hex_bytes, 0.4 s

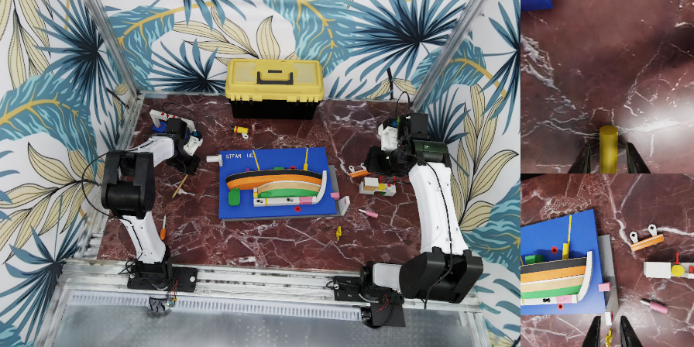R 315 754 463, -19 88 45, 97 25 -8, 15. L -243 960 572, 10 96 25, 91 1 -40, 29. Camera 979, 1 87 50, 100 -1 0

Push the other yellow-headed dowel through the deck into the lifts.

800800800800800800D968118007D88007F87FFFFF
